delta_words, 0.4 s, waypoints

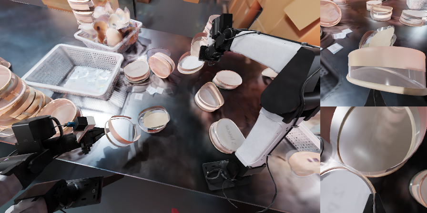R 277 367 531, 11 76 64, 99 -4 -11, 4. L -178 425 119, 80 38 46, 51 -1 -86, 0. Camera 530, 6 87 49, 100 -7 0

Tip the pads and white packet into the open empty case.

R right 12 down 70 away 4 tipnear 3 cw 5 tipleft 3 close 4 L right 0 tipaway 0
